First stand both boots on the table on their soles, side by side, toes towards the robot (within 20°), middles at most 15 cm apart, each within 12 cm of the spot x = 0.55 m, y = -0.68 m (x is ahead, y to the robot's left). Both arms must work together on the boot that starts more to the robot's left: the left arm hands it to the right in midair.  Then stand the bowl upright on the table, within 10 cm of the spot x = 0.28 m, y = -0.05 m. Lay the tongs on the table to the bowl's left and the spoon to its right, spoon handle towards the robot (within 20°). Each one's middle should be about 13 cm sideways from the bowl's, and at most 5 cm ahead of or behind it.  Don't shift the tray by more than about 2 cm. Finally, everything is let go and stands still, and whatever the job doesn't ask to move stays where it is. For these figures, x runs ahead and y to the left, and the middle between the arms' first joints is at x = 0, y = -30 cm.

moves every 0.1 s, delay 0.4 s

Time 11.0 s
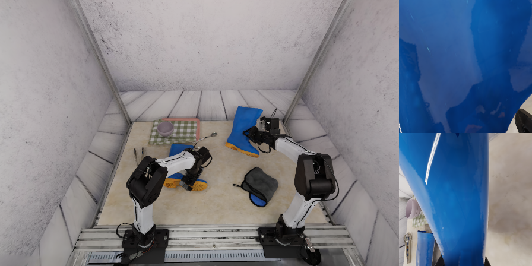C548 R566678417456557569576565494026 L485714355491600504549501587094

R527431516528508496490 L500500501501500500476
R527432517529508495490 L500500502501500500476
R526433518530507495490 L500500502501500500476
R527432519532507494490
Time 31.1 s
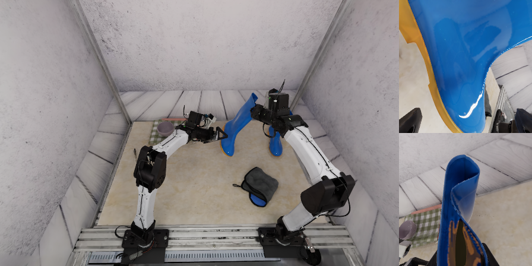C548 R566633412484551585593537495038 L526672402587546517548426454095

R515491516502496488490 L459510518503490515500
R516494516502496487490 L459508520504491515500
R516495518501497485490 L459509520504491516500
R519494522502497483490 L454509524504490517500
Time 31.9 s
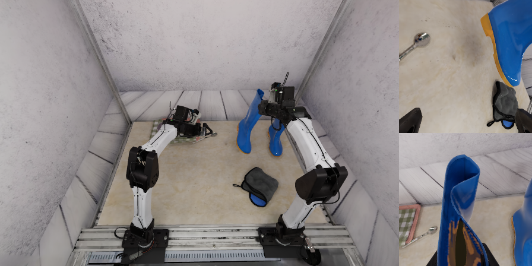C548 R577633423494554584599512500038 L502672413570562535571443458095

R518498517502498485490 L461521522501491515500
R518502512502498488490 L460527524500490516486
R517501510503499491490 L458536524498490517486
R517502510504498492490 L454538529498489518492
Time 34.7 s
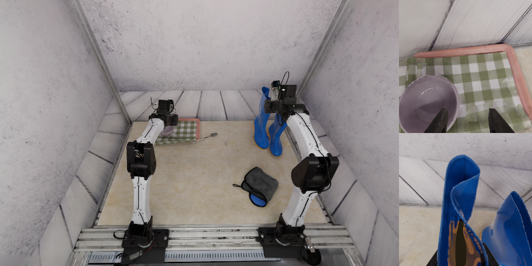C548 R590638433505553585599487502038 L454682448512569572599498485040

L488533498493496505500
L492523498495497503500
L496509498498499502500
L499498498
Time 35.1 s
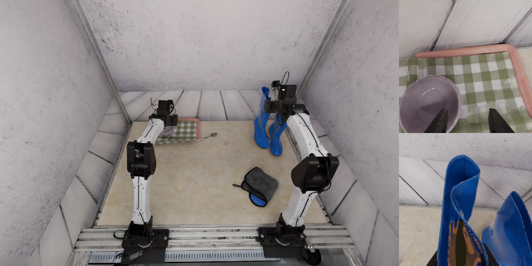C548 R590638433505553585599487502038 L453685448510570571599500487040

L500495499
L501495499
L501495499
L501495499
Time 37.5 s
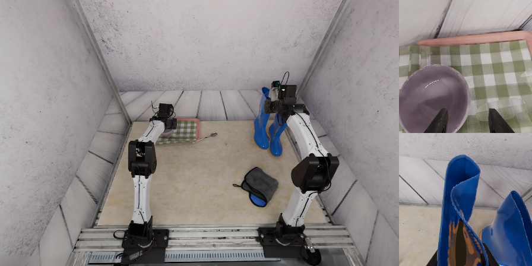C548 R590639433505553584599487502038 L451691448505573568599503489038

R503521510 L502546514
R500513509504499501490 L501531511
R499511508505499501490 L501519510
R499506506504499501490 L501514509
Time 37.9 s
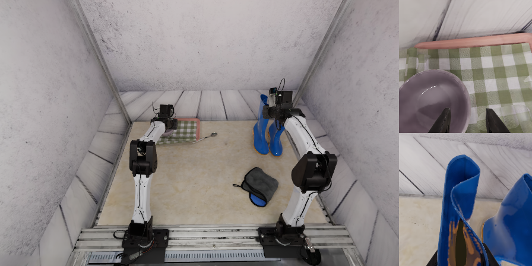C548 R591651433506559580599487502038 L451696451506573569599503489035

R499506504503498501490 L501516508
R499507501 L501518506
R499507500 L501519503
R500508499499499501531 L500515501
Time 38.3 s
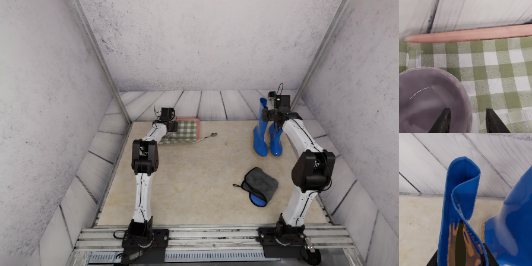C548 R592656435507558581599487502038 L451701452506573568599503489035

R500508498499499501531 L500507500
R499509497498499501523
R499514494494499501500 L500497501
R498514492493499501500 L501497500
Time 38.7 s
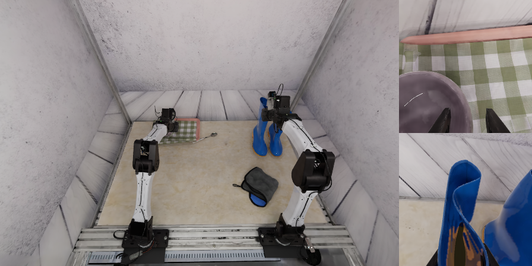C548 R592655436507555583599486501044 L451706453506574567599503489035

R498511493494499500500 L501498500
R498506486494500500500 L500498500
R498500480496500500500 L500498500
R497489470
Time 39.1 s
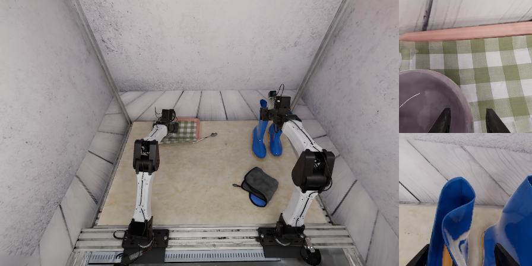C548 R592655437506552585599487501068 L451706454506573568599502489035

R497480463
R497481471
R497482471 L500499499500500500465
R497489473 L500499499500500500465
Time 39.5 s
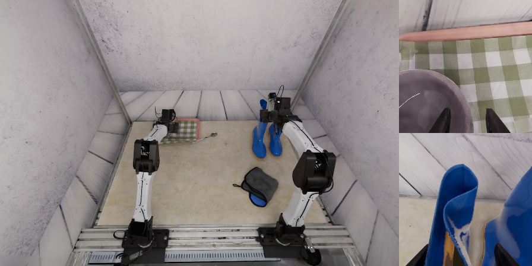C548 R592656432506556583599487502068 L451706454506573568599502489035

R497495471496500500500 L500499499500500500486
R497498479496500500500 L501501498499500501492
R497497482497500500500 L501501498499500501493
R497500484497500500500 L500501498499500501493
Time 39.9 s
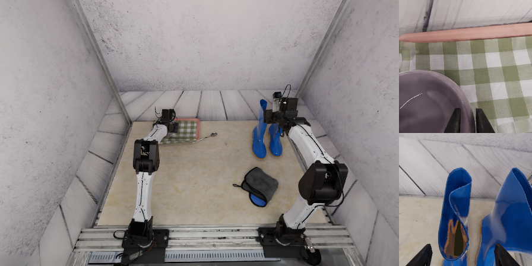C548 R592648423506553585599487502068 L451705454506573568599502489011

R497501484496500500500
R497500486497500500500
R496499488
R496500490
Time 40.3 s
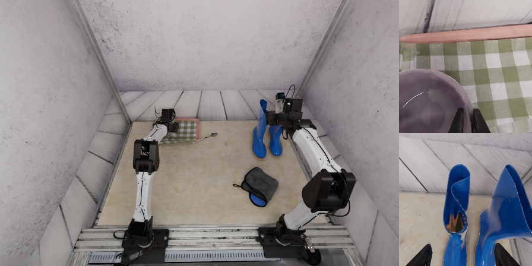C548 R592644416505554584599487502068 L451705454506573568599502489008

R496501490
R496502491
R496502491
R496503493
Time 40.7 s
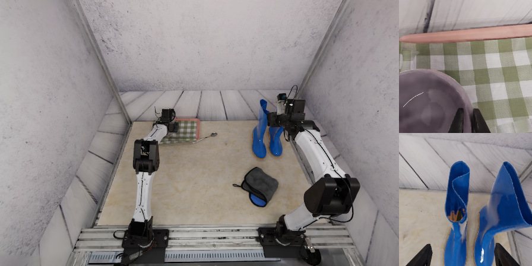C548 R592642412505554584599487502068 L451705454506573568599502489008

R497504496
R497505498
R497506499
R497505499
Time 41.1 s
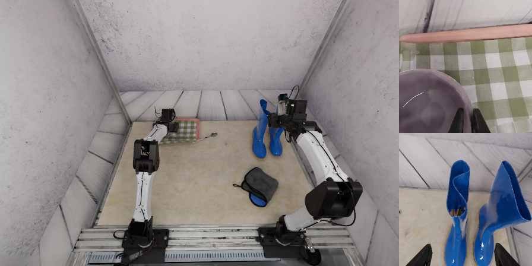C548 R591641410505555584599487502068 L451705454506573568599502489008

R497505499
R498505499
R499504500
R500503500
hold
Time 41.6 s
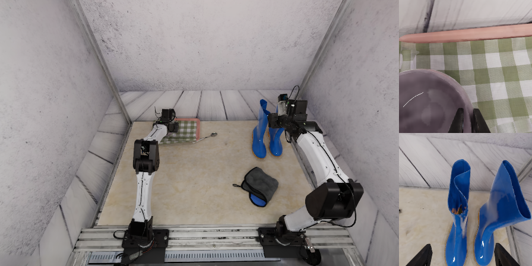C548 R591641409505555583599487503068 L451705454506573568599502489008

hold
hold
hold
hold
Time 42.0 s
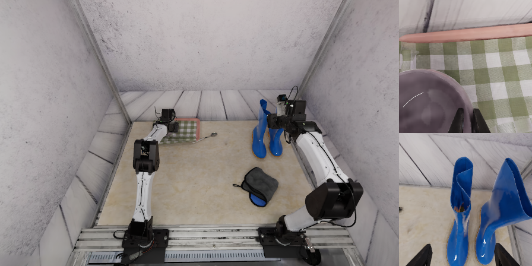C548 R590642409504556583599488503068 L451705454506573568599502489008

hold
L500496500
L500491500
L500482500
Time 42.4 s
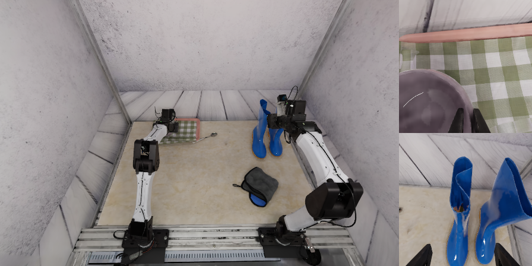C548 R590642409505556583599488503068 L451705454506573568599502489008

L500474502
L500461505503500499493
L501449509506500499493
L501441508509500499493
L501441505510500499493
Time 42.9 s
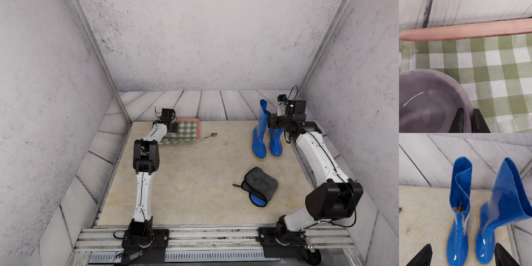C548 R590642409505556583599487502068 L451705451505577564599502489008

L502439486509500499493
L503427473510500499493
L502428481513500498493
L504435484515500498493
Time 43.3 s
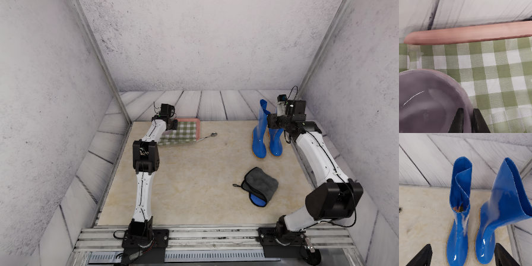C548 R590642409505556583599487502068 L451698450505579561599502489008

L507454483515500499493
L509474472511500499493
L508476485511500499493
L508470489515500499493
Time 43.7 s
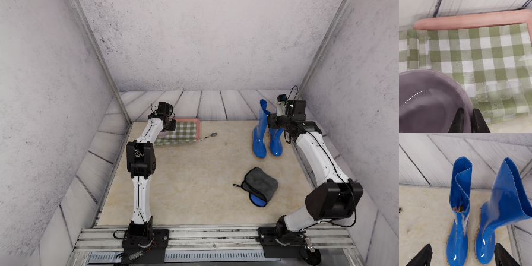C548 R590642409505556583599487502068 L449685439505580560599502490008

L507466490518499499493
L507469479516499499493
L507466490516499498493
L507468493517499498493
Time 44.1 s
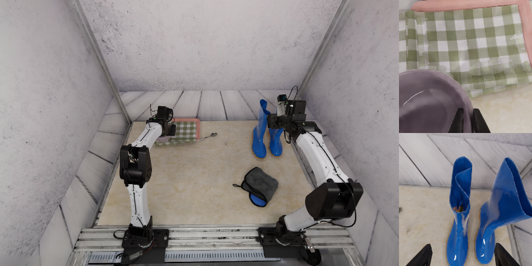C548 R590642409505556583599487502068 L452688426505582556599501489008

L507473490517499498493
L507480479515499499493
L507477489514499498493
L507476491516499498493
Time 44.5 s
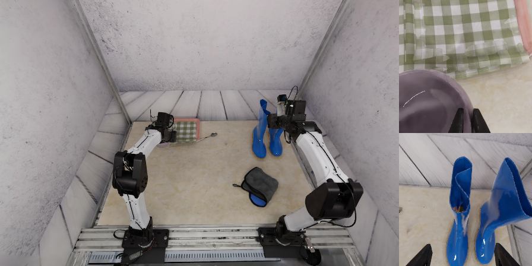C548 R590642409505556583599487502068 L453687415505582558599502489008

L507477490516499498493
L508484479515499498493
L507481489514499498493
L507481491514498498493
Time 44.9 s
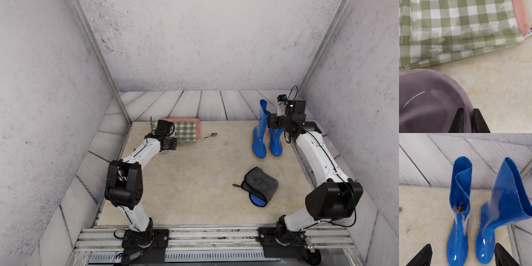C548 R590642409505556583599488502068 L454688403505581558599502488008

L507483490515498498493
L508488479514498498493
L507486488513498498493
L506486490513498497493
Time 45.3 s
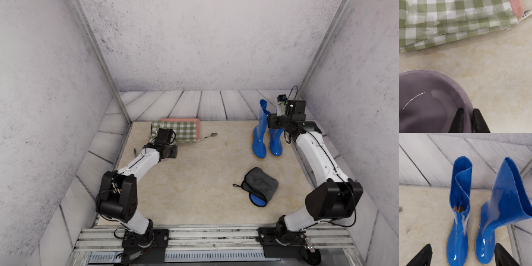C548 R590642409505556583599487502068 L456690392505581559599502488008

L506489489513498497493
L507496479512498498493
L506493488512498498493
L506496493512497497493
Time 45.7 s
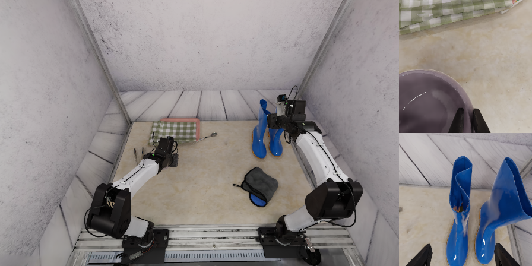C548 R590642409505556583599487502068 L458692382505580559599503487008

L506500495512497497493
L506505492512497497493
L507502494512498497493
L505499505513497496493
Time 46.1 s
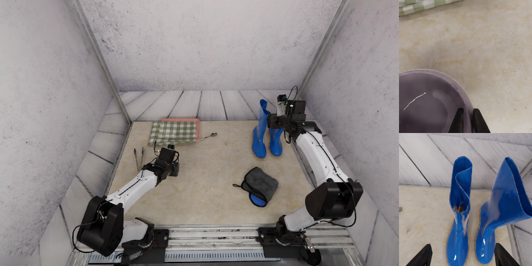C548 R590642409505556583599487502068 L459696371505580560599504487008

L505496513513497496493
L505496517513497496493
L506495518512498496493
L506496517511498496493
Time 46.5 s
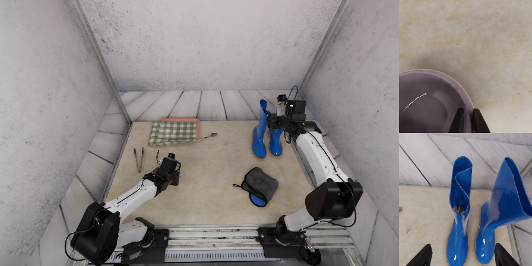C548 R590642409505556583599487502068 L459704362504580559599505486008

L506497516510498497493
L506497515510498497493
L506497515510499497493
L505499513509499497493
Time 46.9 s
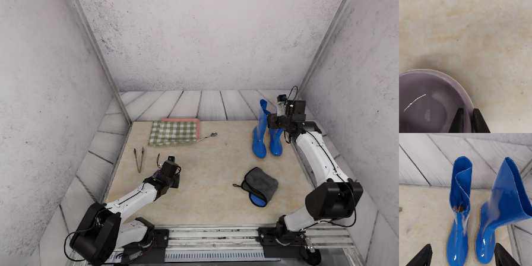C548 R590642409505556583599487502068 L459706363504579561599504488008

L504499511508499498493
L504498510506499498493
L503499508505499498493
L503499507504499498493
